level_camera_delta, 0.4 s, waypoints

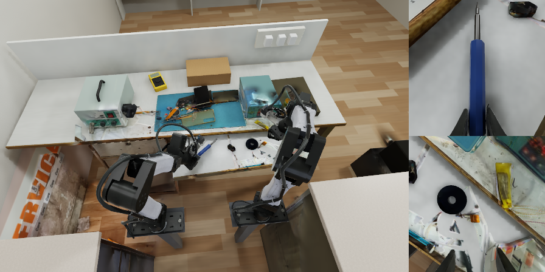R 285 791 530, -23 93 29, 71 -5 70, 41. L -57 877 462, 46 77 44, 70 -1 -72, 18. Camera 910, -2 84 55, 100 2 0

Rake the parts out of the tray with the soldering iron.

R489540503496489502501 L486504491503508497482
